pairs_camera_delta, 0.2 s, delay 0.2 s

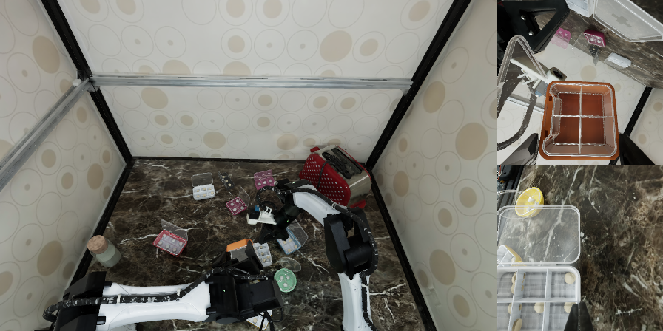R 46 257 872, -62 73 28, -14 -45 88, 3. L -29 237 714, -1 -42 91, -89 41 18, 70. Camera 900, 1 -67 -74

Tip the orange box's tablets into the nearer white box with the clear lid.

R: position x=+0 y=+0 z=+0 rotation rx=-0.1 ry=+0.0 rz=+0.0 grip=-3 | L: position x=-58 y=-23 z=+9 rotation rx=-4.6 ry=-3.1 rz=-11.6 grip=-5
